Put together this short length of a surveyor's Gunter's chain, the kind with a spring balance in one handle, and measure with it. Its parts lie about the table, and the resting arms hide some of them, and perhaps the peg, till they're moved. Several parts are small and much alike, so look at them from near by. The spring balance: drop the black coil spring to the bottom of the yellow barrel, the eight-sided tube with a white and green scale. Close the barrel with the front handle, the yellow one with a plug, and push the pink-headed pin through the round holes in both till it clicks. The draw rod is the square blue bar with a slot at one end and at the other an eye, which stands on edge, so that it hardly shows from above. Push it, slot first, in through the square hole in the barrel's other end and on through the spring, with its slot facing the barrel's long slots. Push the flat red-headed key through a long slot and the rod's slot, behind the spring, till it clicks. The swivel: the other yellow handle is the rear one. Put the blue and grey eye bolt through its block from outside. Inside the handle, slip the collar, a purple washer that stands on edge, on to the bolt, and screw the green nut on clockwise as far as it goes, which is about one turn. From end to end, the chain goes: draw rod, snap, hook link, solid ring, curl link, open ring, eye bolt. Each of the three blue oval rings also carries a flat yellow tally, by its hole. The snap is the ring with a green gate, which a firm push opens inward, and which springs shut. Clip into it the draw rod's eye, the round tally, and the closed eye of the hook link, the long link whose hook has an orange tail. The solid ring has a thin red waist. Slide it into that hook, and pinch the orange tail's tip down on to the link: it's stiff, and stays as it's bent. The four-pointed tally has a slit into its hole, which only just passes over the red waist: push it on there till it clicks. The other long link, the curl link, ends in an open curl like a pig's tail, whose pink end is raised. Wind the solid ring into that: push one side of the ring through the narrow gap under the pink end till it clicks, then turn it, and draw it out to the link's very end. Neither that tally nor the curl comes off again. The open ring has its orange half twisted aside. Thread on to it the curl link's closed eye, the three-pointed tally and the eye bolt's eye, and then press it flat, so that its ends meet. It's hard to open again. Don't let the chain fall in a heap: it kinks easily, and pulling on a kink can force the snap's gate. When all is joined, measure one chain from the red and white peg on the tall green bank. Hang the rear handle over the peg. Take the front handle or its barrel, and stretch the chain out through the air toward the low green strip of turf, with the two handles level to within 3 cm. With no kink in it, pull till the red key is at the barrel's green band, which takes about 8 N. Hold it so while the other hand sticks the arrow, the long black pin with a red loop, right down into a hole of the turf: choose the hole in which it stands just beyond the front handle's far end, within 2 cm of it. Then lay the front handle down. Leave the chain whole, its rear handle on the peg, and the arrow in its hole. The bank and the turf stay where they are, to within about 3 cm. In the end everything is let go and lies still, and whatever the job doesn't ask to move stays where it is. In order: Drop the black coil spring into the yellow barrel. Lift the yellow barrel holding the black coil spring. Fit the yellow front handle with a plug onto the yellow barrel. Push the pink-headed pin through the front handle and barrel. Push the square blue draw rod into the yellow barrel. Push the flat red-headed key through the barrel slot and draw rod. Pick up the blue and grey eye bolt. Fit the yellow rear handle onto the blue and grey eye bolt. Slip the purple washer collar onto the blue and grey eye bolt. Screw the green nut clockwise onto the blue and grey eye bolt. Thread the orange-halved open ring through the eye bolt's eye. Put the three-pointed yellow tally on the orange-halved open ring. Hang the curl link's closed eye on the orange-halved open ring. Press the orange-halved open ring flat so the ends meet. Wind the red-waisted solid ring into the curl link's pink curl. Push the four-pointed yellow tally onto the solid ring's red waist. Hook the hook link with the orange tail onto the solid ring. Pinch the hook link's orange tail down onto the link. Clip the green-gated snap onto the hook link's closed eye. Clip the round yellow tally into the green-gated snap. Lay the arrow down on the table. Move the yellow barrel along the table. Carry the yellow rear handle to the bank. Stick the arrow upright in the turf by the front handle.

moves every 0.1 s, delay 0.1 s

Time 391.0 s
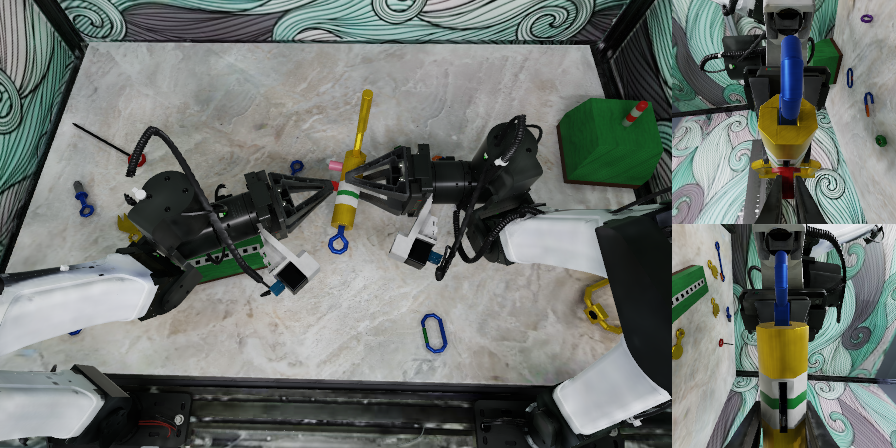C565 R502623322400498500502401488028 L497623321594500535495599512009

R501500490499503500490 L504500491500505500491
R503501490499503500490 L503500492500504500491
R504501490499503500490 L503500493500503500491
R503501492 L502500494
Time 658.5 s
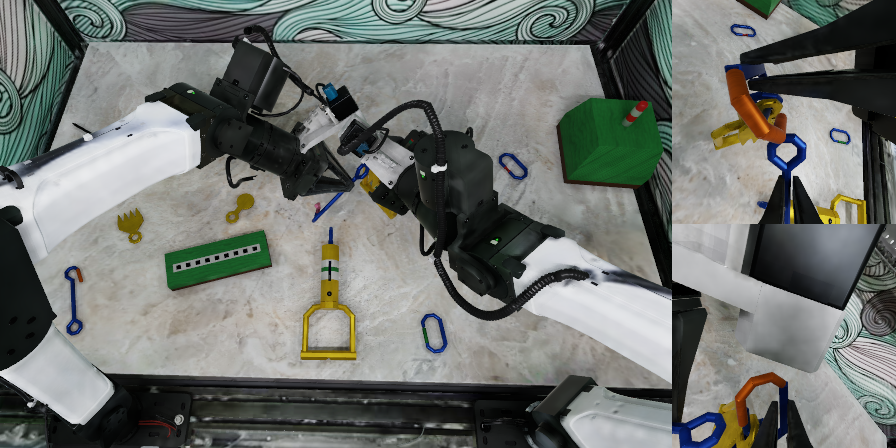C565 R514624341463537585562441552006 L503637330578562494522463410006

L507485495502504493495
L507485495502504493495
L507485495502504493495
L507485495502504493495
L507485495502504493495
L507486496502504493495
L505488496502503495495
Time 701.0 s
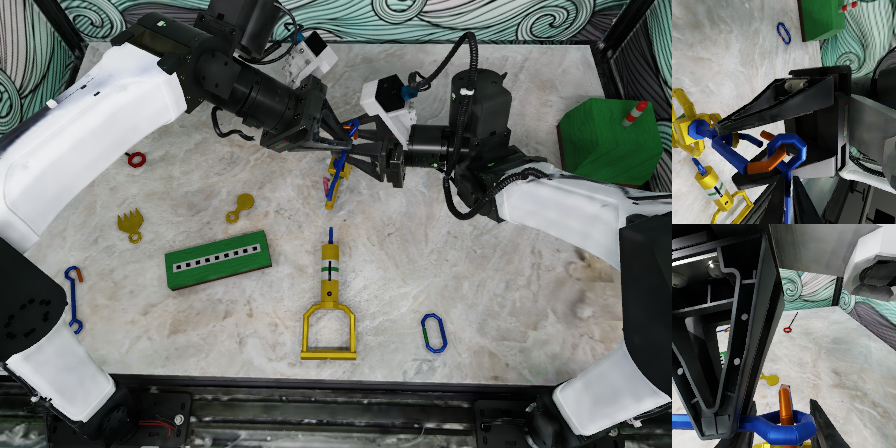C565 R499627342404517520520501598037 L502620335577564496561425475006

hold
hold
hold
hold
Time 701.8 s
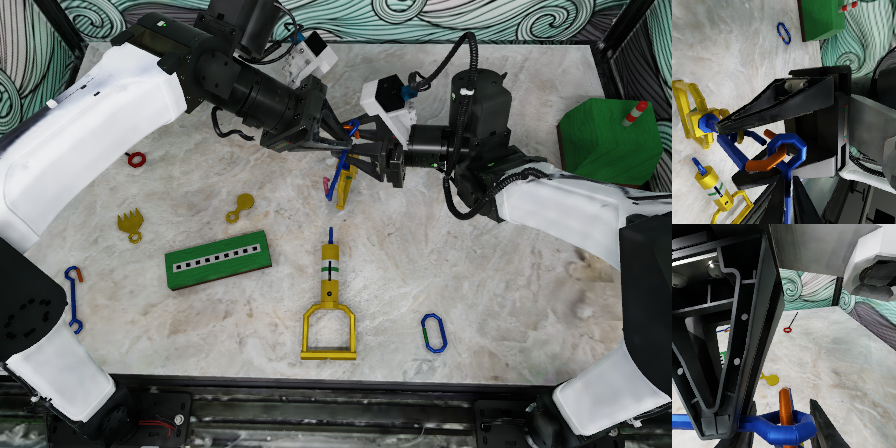C565 R499627342404517520520501598037 L502620335577564496561425475006

hold
hold
hold
hold
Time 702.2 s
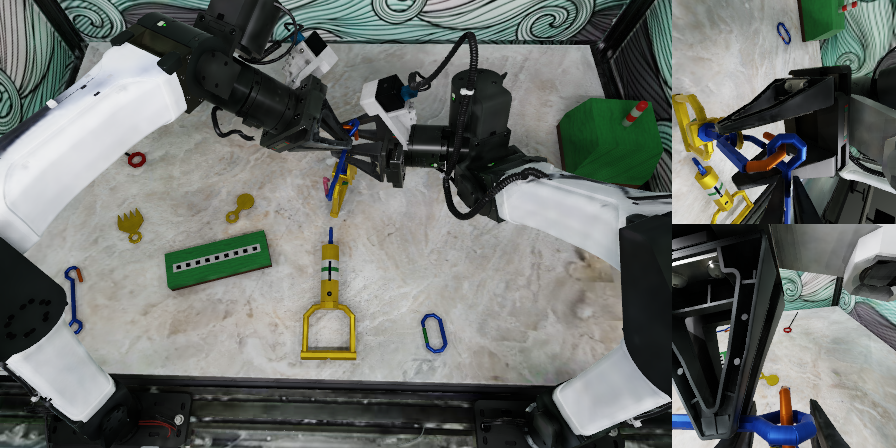C565 R499627342404517520520501598037 L502620335577564496561425475006

hold
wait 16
R499500501500499500493
R497501502500499500493
R498501501
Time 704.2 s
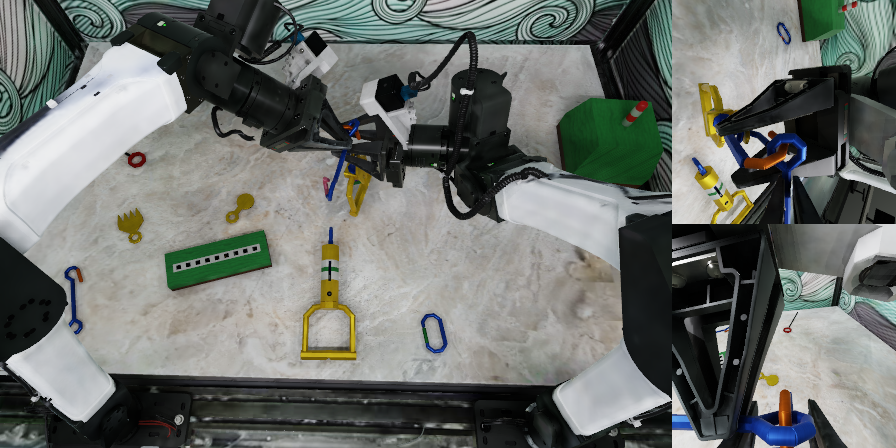C565 R498627343404517520520501598031 L502620335577564496561425475006

hold
hold
hold
hold
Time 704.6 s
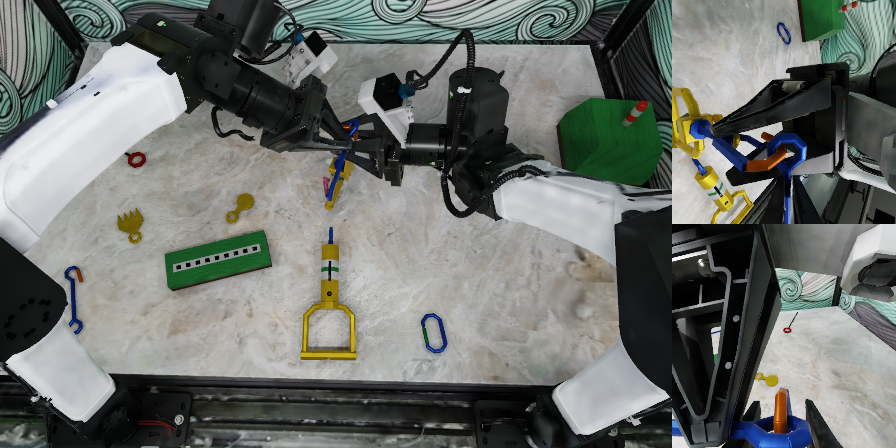C565 R498627343404517520520501598031 L502620335577564496561425475006

hold
R500500499500499500470
R500500499500499500470
R500500499499499500488
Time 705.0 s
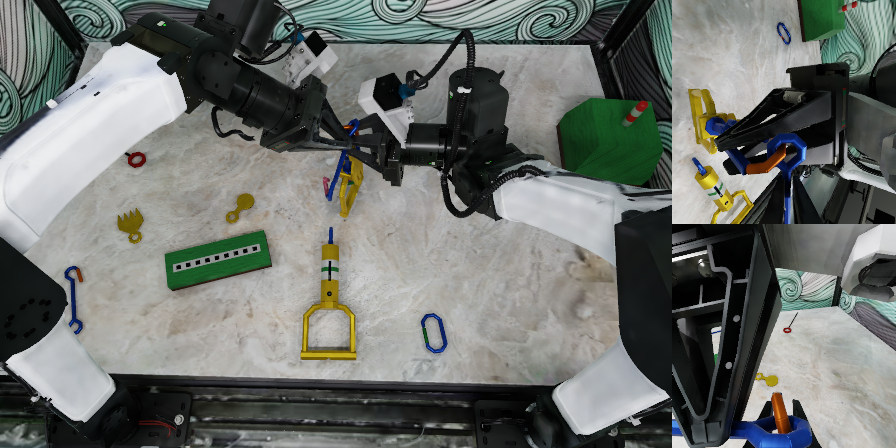C565 R498627343403517519520501598006 L502620335577564496561425475006

hold
hold
hold
hold
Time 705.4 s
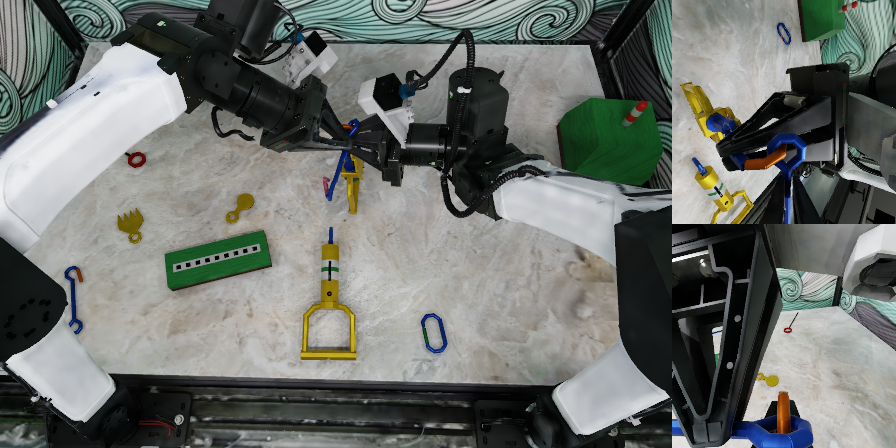C565 R498627343403517519520501598006 L502620335577564496561425475006

hold
hold
hold
hold
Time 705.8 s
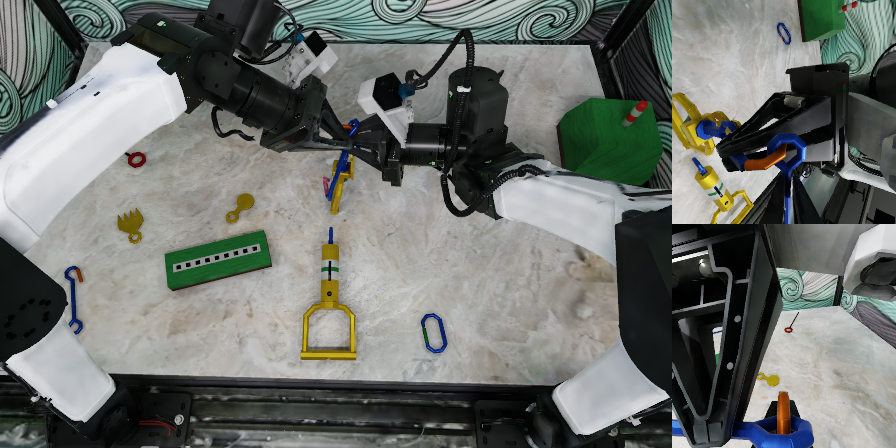C565 R498627343403518519519502598006 L502620335577564496561425475006

hold
hold
hold
hold
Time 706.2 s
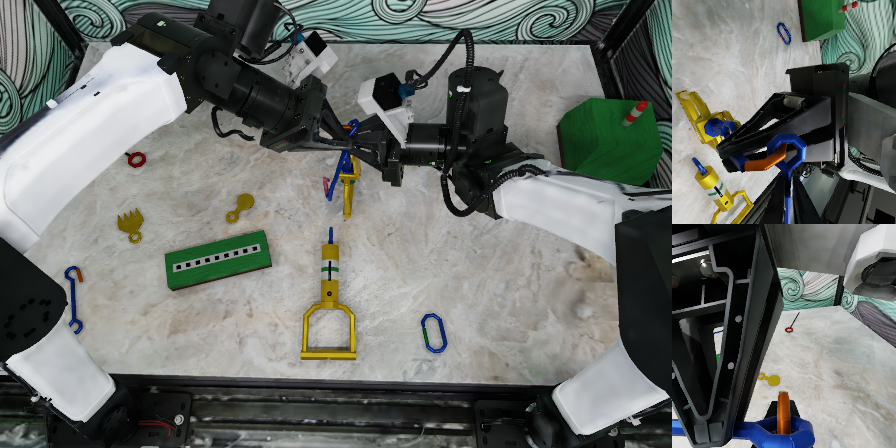C565 R498627343403518518519502598006 L502620335577564496561425475006

hold
hold
hold
hold
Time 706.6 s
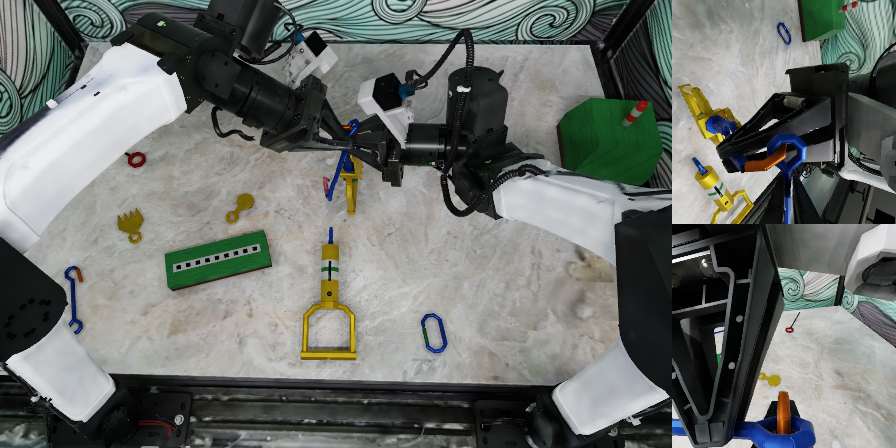C565 R498627343403518518519502598006 L502620335577564496561425475006

hold
hold
hold
hold
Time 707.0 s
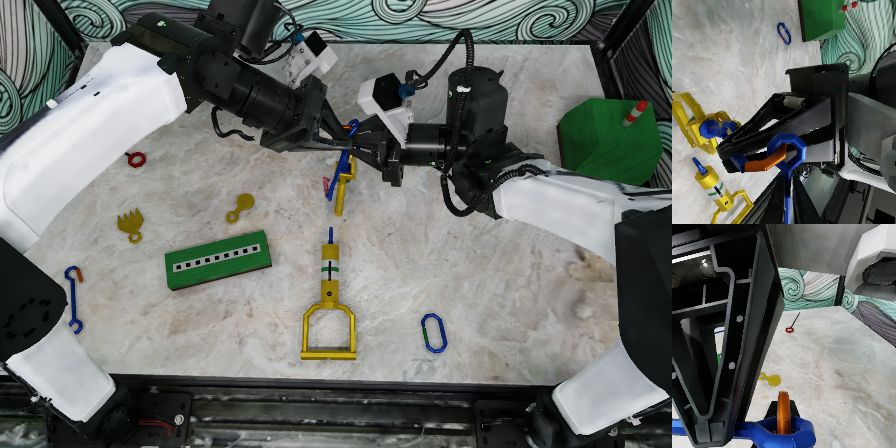C565 R498627343403518518519502598006 L502620335577564496561425475006

hold
hold
hold
hold
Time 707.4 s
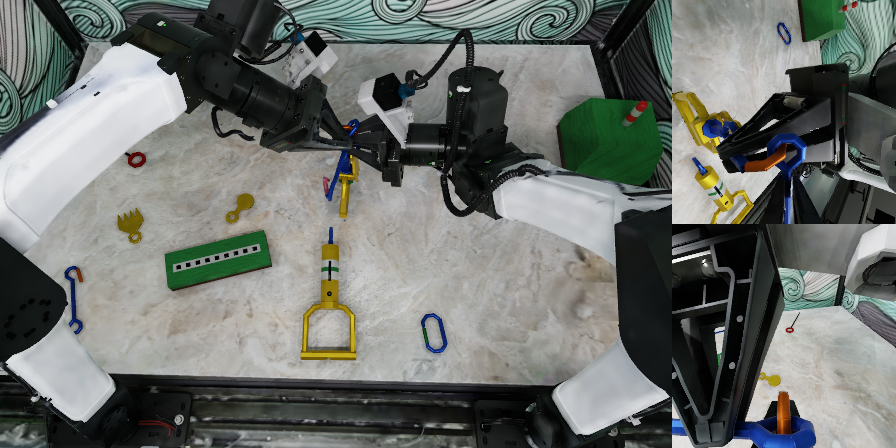C565 R498627343403518518519502598006 L502620335577564496561425475006

hold
hold
hold
hold
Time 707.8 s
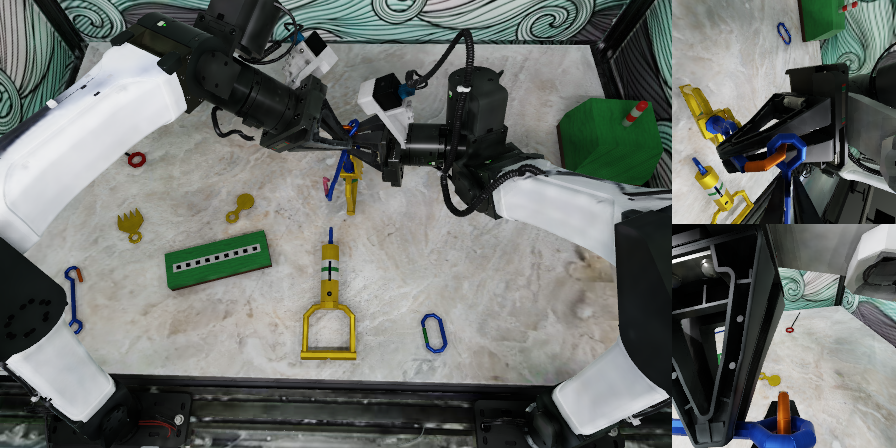C565 R498627343403518518519502598006 L502620335577564496561425475006

hold
hold
hold
hold
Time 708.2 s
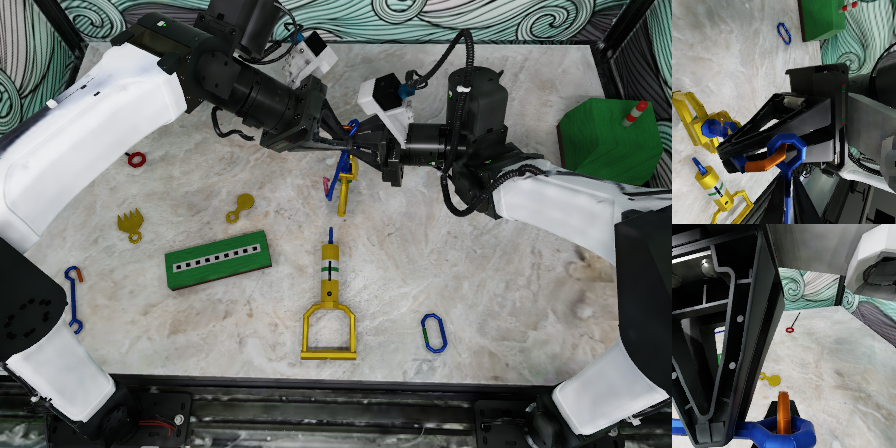C565 R498627343403517518519502598006 L502620335577564496561425475006

hold
hold
hold
hold
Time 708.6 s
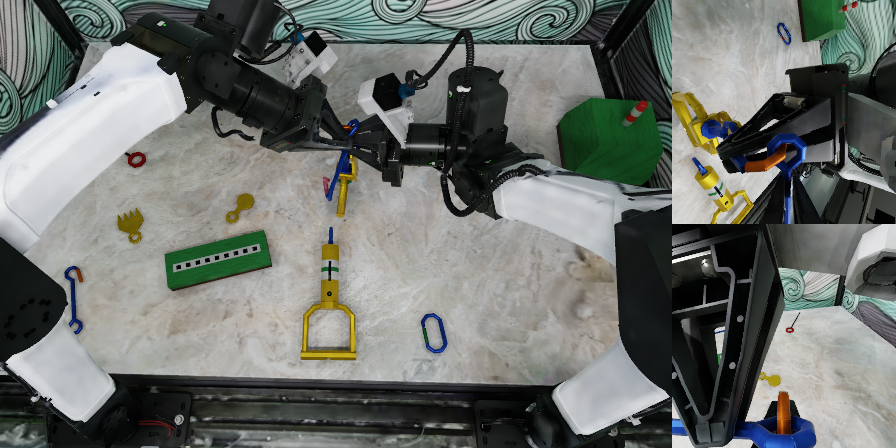C565 R498627343403517518519502598006 L502620335577564496561425475006

hold
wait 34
R500500500500500500520
R500500500500500500520
R500500500500500500515
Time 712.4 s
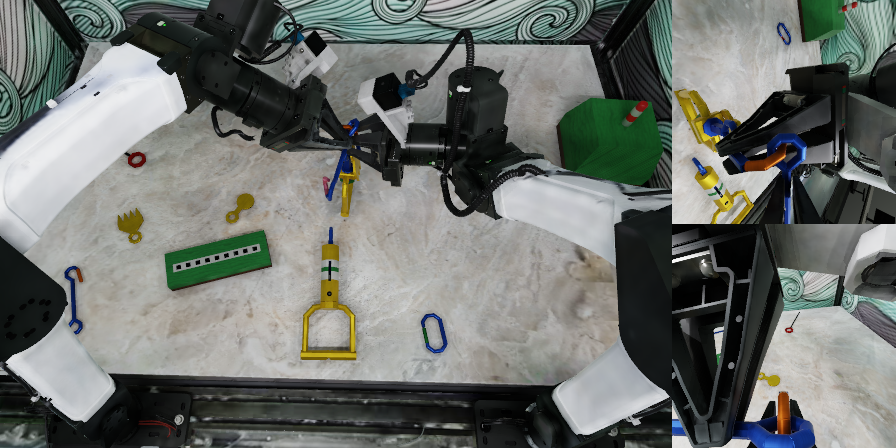C565 R498627343403518518519502598024 L502620335577564496561425475006

hold
hold
hold
R511498499
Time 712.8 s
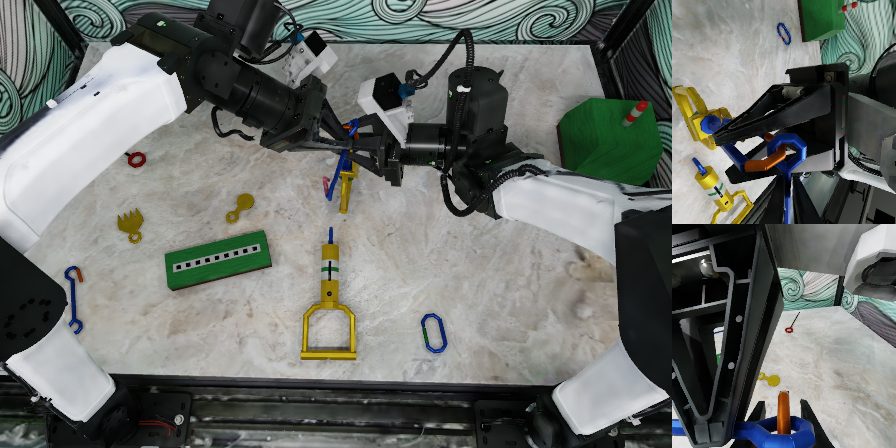C565 R498627343403518518519502598024 L502620335577564496561425475006

R521497498
R534495496496502499500
R544494492492504499500
R537495487491503499500
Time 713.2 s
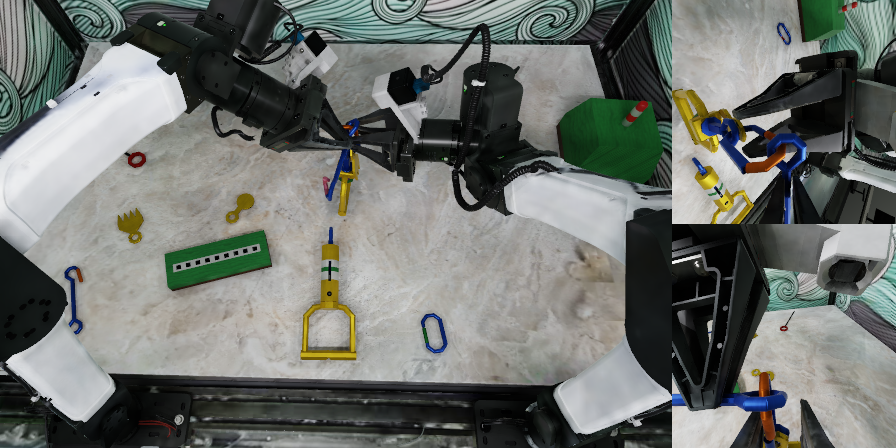C565 R508624345404518524524502597024 L502620335577564496561425475006

R533501486485504498500
R532507488478506498500
R534510489473509498500
R537509491471511498500
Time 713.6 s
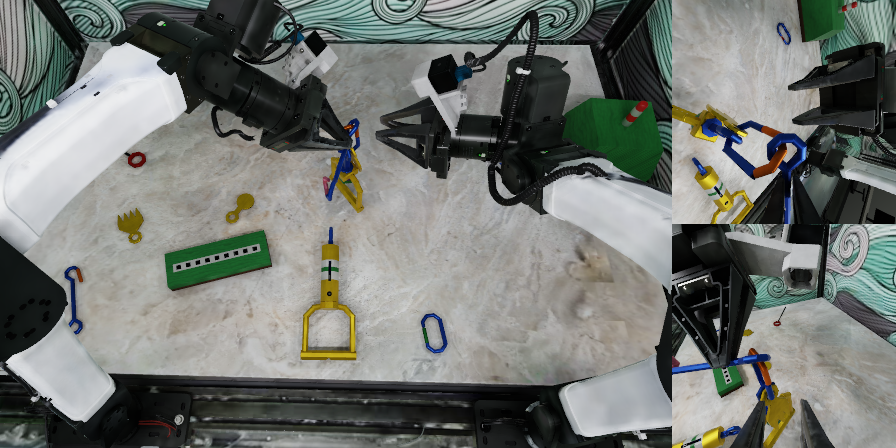C565 R519623345407523529533516593024 L502620335577564496561425475006

R535507491470512499500
R533506492470512499500
R531504495471513500500
R531502496472514500500
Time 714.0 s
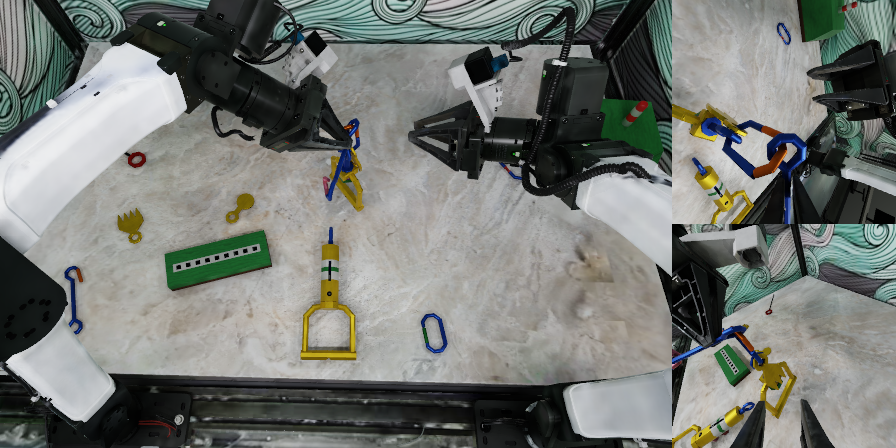C565 R529625345412531535545538581024 L502620335577564496561425475006

R530503496472515500500 L503500499501501500495
R530503496472516500500 L506501499502502499495
R529503496472516500500 L512502500503502498495
R528503496472516500500 L518503501505503496495
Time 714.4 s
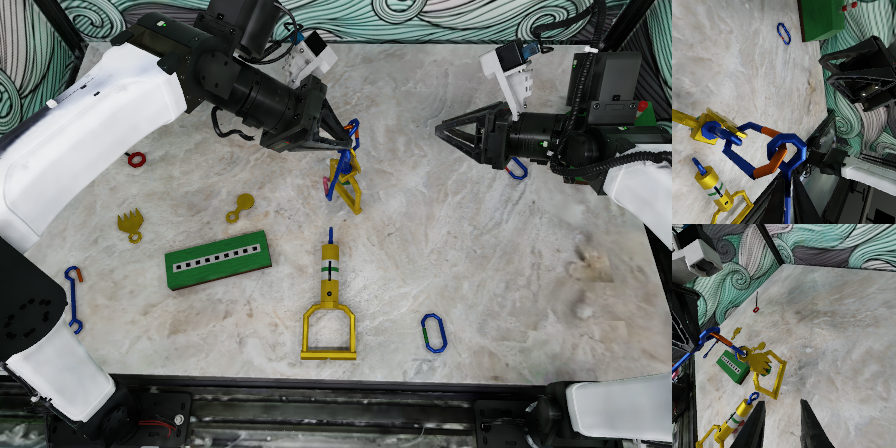C565 R538626346417539540555553564024 L502620335577564496561425474006

R527503497473517500500 L526505502506504495495
R526506497473517500500 L530506503507504494495
R525509497472518500500 L535507506507505493495
R525511498472518500500 L539511508507505493495
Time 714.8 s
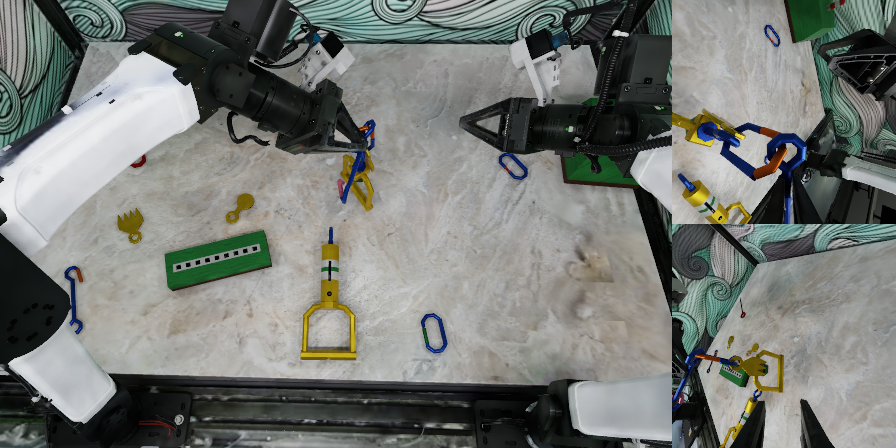C565 R546624347424548544564564542024 L509620334580560496556424467006

R524513499471519500500 L541514509506505493495
R524516500471520501500 L542513509506505492495
R523517499471520501500 L542509509503504492495
R523516500472521501500 L542506509500503492495
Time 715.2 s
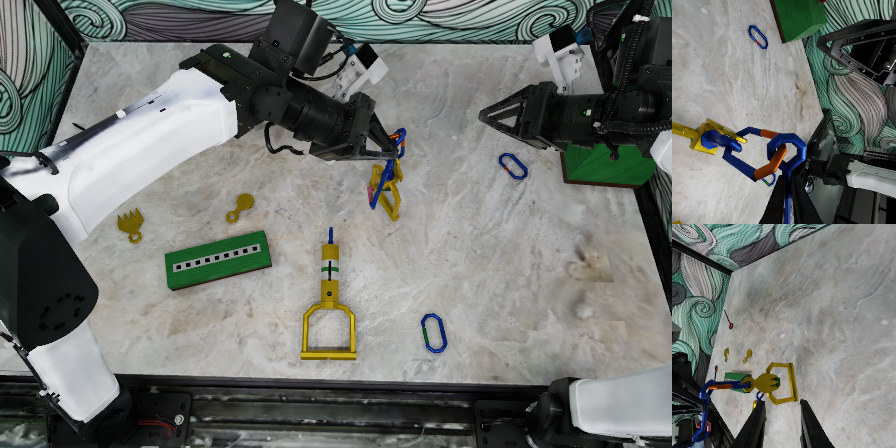C565 R554626350433559546570571511024 L522627335582557492550422463006

R522515500473521500500 L539504510494500493495
R521515500474522500500 L537502508488499494495
R521516500474522500500 L526502508484497496495
R521517500474523500500 L516502507481495497495
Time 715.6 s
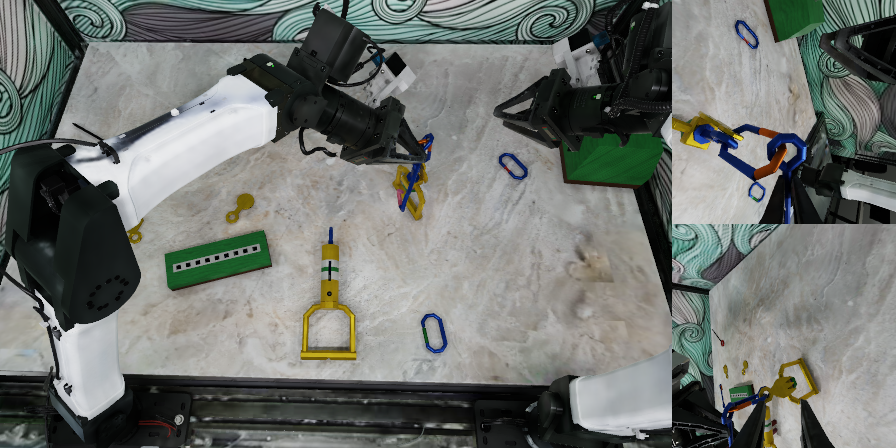C565 R560628352443568546569570483024 L531630337584553487548417473006

R521518501474523500500 L503502506479494499495
R520518500475524500500 L494503505477493500495
R518518499475524499500 L489504506476492501495
R516518499476524499500 L483504509475491502495
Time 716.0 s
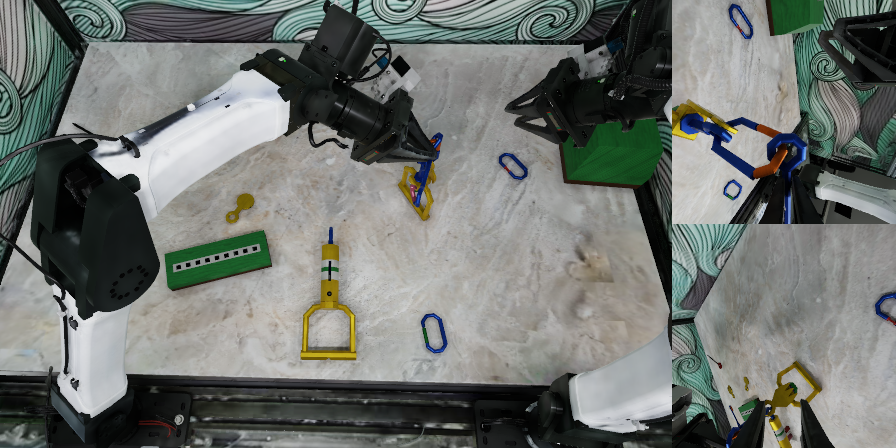C565 R565630355451576544564565459024 L531629336585549482548413490006

R515518499476524498500 L482505510475491503495
R515519499477524498500 L483506509474491503495
R515520498477525498500 L485508508474491503495
R513520497477525497500 L485509507473491503495
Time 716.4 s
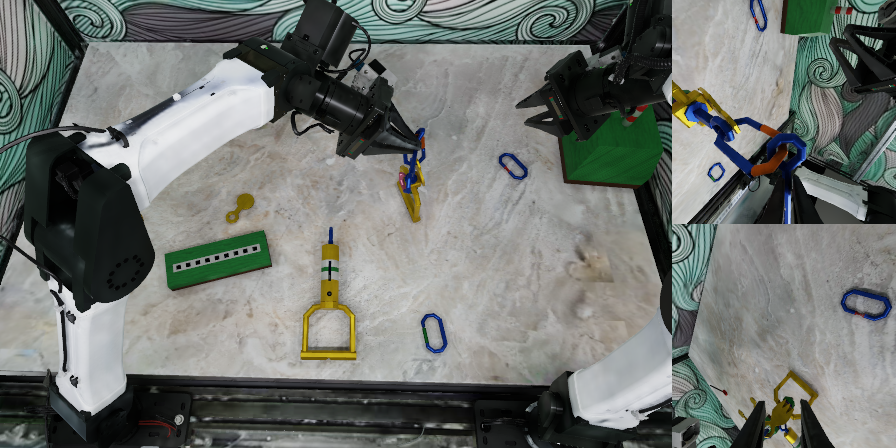C565 R571633358462583540552555435024 L525628339586547480550414513006

R511521497478525497500 L485511508473491503495
R510521497478525496500 L485513508473492503495
R510522496478526496500 L485514509472492503495
R510522496479526495500 L485516509472492504495
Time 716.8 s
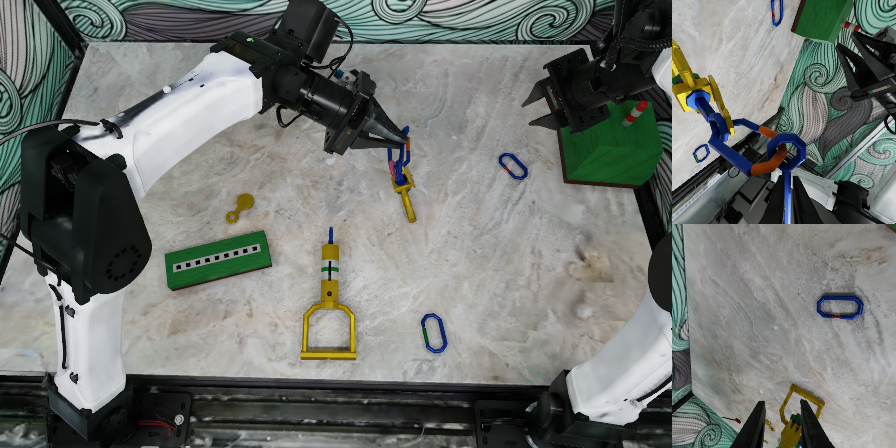C565 R574638361474591533534541415024 L520628342587543476549422538006

R509523494479527495500 L486516508472492505495
R509523493479527494500 L487517507472492506495
R509524492480527493500 L488518506472492507495
R509525492480527492500 L487519506471493507495
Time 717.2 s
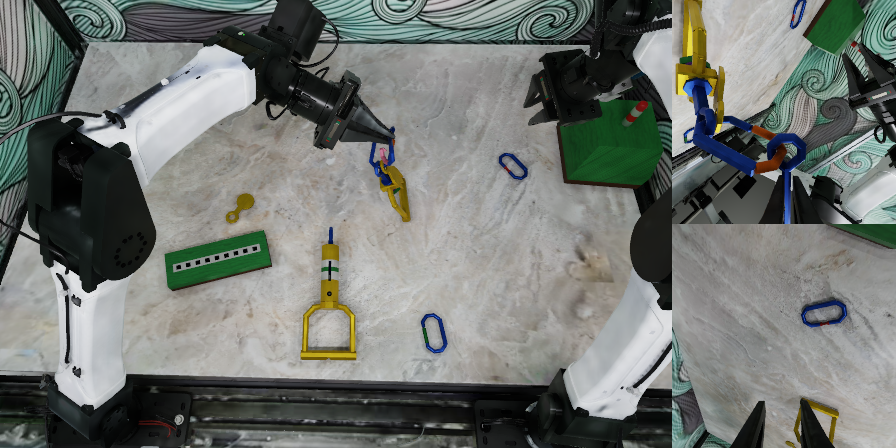C565 R576641364484595527516529406024 L517630344587541474548432556006

R509526490480527492500 L487522506471493508495
R509526490480527491500 L486524506470493508495
R509526488481527490500 L486528504470493509495
R508527487481527489500 L487530503470493510495
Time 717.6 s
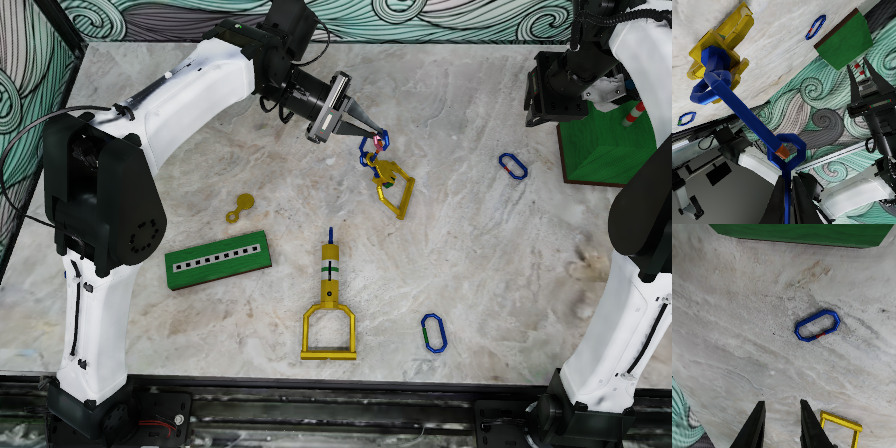C565 R578648367496599516490516402024 L513635349587541472547451573006

R508527485481527489500 L489531501474494510495
R507526485482526489500 L490528499478496509495
R507521482484521490500 L492523496483497507495
R506518480486516491500 L494517496487498505495
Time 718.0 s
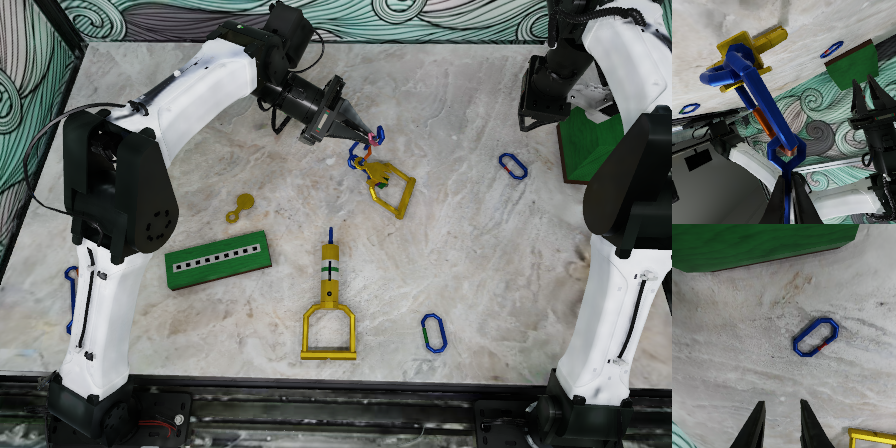C565 R579654369504600508471509405024 L512640350585542469547464581006

R505515480487513492500 L495514495489499504495
R505515482488511492500 L496513495490499503495
R504516483488510493500 L497513496491499503495
R503517482488509493500 L497513497491499503495
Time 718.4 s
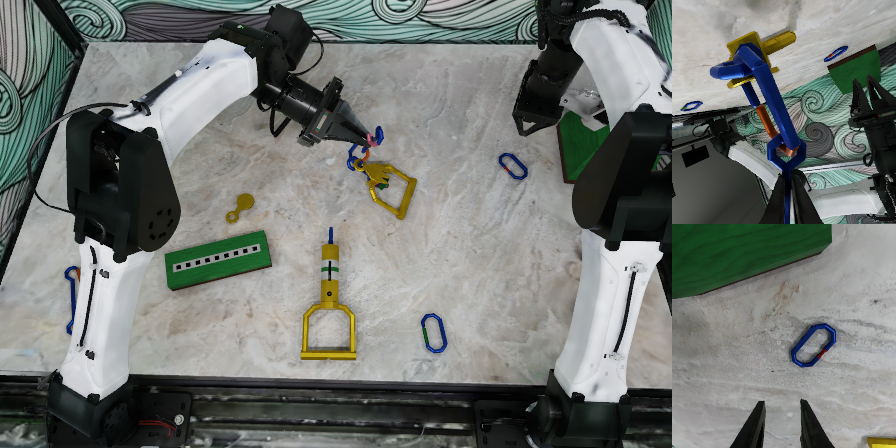C565 R580656368510599504461507408024 L511640349585543469547466581006

R503517482488509493500 L497513497492499503495
R503514482488507494500 L497513497492499503495
R503510482489504495500 L497513497492499503495
R502508481490502496500 L497512497492499503495
